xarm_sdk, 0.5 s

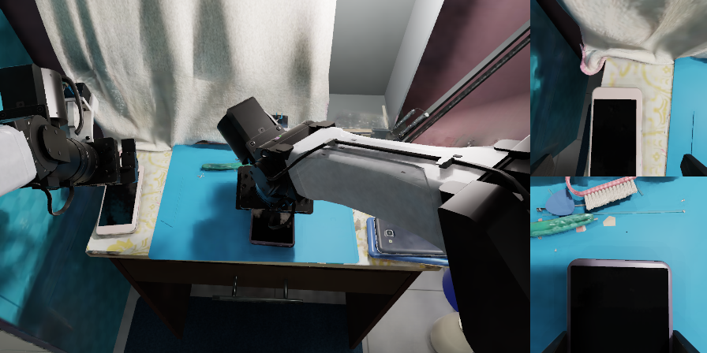R 393 47 45, 42 4 -90, 0 -100 -5, 72. L 400 325 98, 54 7 -84, 15 -99 2, 95. Camera 46 38 581, 59 4 -81, 6 -100 -1
right.set_servo_cartesian([392.8, 47.1, 45.3, -177.1, -25.0, -1.0])
right.set_gripper_position(648)
left.set_servo_cartesian([400.3, 325.1, 97.6, 178.5, -33.1, 9.5])
left.set_gripper_position(850)

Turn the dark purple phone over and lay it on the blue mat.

right.set_servo_cartesian([392.9, 39.2, 46.9, -179.9, -25.2, 0.0])
right.set_gripper_position(554)
left.set_servo_cartesian([385.4, 327.6, 75.5, 179.4, -27.8, 10.5])
left.set_gripper_position(849)
